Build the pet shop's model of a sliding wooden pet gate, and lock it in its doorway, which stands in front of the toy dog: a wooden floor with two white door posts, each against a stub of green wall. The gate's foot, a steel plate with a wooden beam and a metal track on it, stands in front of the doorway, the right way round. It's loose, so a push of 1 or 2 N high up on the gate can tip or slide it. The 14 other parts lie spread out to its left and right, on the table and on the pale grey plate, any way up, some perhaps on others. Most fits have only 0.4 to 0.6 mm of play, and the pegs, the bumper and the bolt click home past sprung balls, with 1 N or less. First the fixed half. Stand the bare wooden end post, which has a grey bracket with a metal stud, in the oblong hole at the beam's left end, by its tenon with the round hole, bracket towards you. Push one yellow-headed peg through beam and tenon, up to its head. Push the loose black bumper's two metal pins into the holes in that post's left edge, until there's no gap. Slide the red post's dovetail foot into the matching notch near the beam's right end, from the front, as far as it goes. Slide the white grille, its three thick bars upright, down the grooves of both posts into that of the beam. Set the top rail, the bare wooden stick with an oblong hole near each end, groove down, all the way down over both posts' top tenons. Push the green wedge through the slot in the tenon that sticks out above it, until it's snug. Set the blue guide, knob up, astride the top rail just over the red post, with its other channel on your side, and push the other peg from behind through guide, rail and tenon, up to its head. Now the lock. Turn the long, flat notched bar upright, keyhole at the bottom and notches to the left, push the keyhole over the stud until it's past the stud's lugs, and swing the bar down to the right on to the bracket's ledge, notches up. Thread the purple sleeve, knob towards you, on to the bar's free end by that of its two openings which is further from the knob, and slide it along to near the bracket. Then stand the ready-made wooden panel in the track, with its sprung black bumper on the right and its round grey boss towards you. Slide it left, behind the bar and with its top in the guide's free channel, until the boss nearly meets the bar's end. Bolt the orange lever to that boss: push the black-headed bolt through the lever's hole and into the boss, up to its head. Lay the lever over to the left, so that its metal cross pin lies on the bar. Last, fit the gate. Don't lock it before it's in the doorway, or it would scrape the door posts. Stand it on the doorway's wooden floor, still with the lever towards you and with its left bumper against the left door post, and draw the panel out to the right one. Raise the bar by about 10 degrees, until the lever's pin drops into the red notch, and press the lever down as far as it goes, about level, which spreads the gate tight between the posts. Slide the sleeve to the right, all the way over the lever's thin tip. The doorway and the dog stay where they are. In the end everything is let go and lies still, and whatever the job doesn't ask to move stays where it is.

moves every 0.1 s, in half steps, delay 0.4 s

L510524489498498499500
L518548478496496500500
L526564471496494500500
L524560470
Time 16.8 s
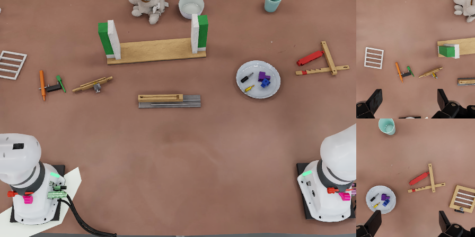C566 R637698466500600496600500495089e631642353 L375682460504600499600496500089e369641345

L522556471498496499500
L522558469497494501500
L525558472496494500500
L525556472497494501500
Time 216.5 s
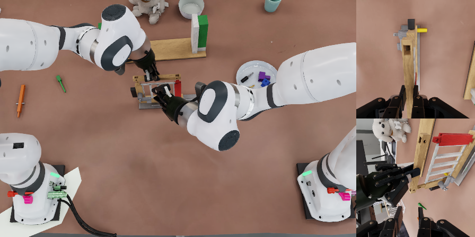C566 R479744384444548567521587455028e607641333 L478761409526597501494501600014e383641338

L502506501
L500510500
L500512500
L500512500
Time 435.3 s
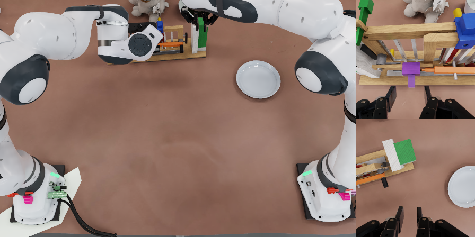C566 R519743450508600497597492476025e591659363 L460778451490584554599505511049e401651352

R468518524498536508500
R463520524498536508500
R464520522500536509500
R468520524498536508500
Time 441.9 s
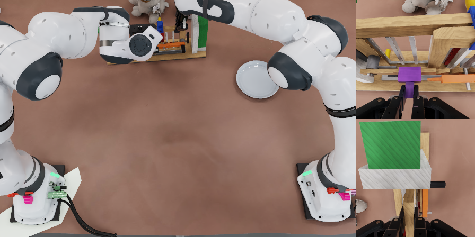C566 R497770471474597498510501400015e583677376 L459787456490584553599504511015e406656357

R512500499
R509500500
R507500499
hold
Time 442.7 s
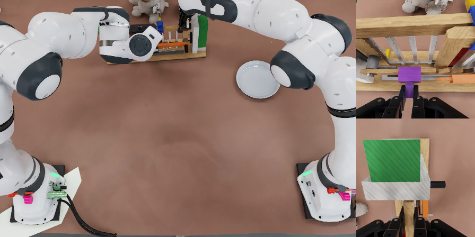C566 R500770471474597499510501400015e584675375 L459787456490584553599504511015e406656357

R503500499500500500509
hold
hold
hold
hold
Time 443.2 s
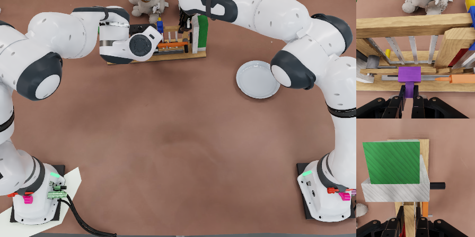C566 R501770471474597498510501400026e584675375 L459787456490584553599504511015e406656357

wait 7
R504482502 L500498500500500496490
R508462502 L500496500502500492490
R513446500 L498494499500500491490
R517446497 L498492499500500491490
R512448495506496496500 L498494499500500491490
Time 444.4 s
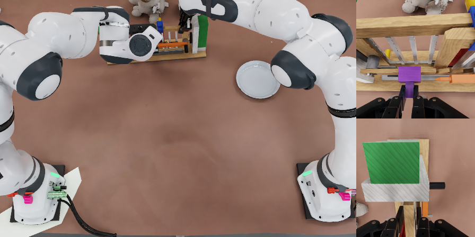C566 R500769472474597499510501400024e584674375 L460787456491584553599504511015e406656357

R504444493514490498500 L498494499502500492490
R491458487523484498500 L498494499502500492490
R487484487528480498500 L498494499502498492490
R484510487530480497500 L498494499502500492490
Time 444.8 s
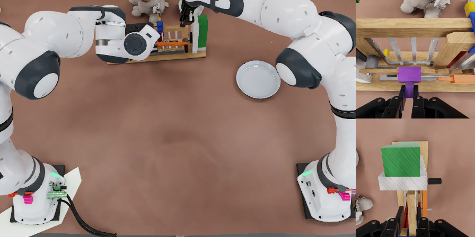C566 R503758472474597500511503401024e586669372 L460786456497585553599497511015e405656357

R482514487530478499500 L498494499502500492490
R487512487528476498500 L498494499500500491490
R486516488527476500500 L498494499500500491490
R483522489527476500500 L498494499502500492490
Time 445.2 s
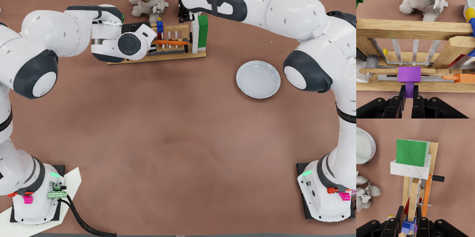C566 R499753470474595515525521405024e588663366 L460785456501584554599492511015e404655357

R484526487527476500500 L499494497502500492490
R484528487527476500500 L499494497502500492490
R484528487523476503500 L498494499501500494490
R490520493513484502500 L498496499
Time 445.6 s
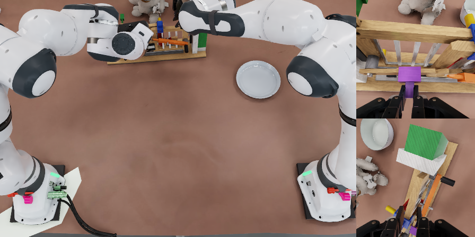C566 R495757468470591528541539418024e587661362 L460784456506584554598485511015e403655357

R495518497508490502500
R492514498506492501500
R489518495508492502500
R495518497506492501500
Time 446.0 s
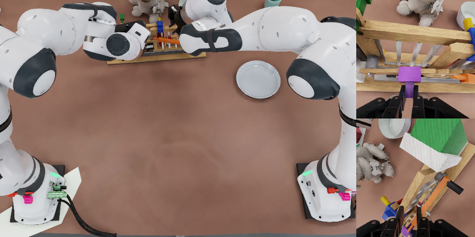C566 R493763465464586537552551432024e586661361 L460783456510583555598482510015e403654357

R496512498506494501500
R495510497504494500500
R491512495506494501500
R495512497504494502500
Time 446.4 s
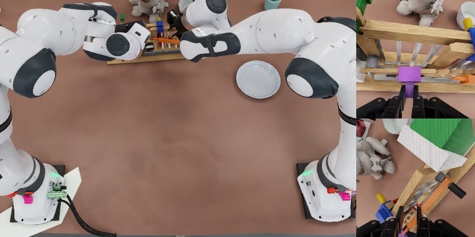C566 R491766465462584540556555438024e586662363 L460783456510583555598481511014e403654357

R498506499
hold
R496496500
R496498498
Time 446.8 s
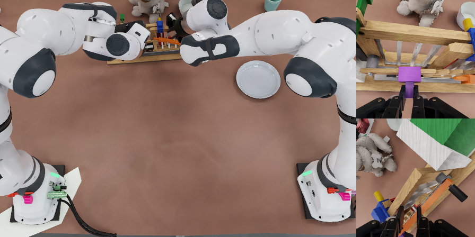C566 R491768464460582541558557442024e586663364 L460783456510583555598481511014e403654357

hold
hold
hold
hold
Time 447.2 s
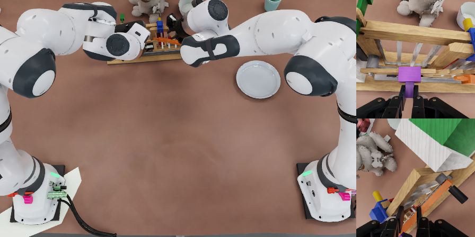C566 R491769465460582541558557443024e586664365 L460783456510583555598481511015e403654357

R500508487500500500476
R502516474500500500476
R504520466500500500478
R503518468502500501488
R503518472
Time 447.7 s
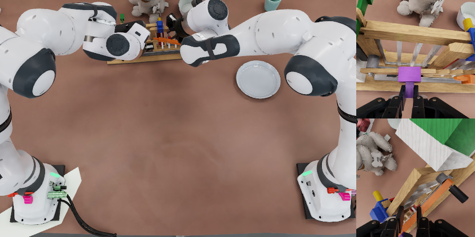C566 R490769464460582541558557442022e586663364 L460783456510583555598481511015e403654357

R502520474
R503512486
R500512500
R501516507
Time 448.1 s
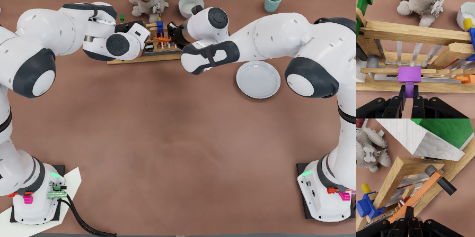C566 R491773458459582541559558443000e586663363 L460783456510583555598481511015e403654357

R497516505
R496510507
R498508508
R501508507
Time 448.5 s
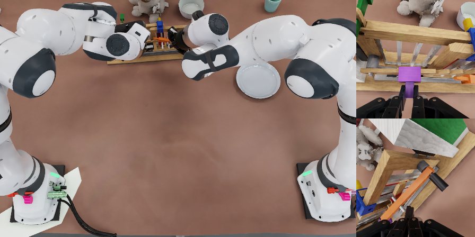C566 R491776456460582541559557443000e585663363 L460783456510583555598481511015e403654357

R498506508
R496500507
R496500507
R500502509
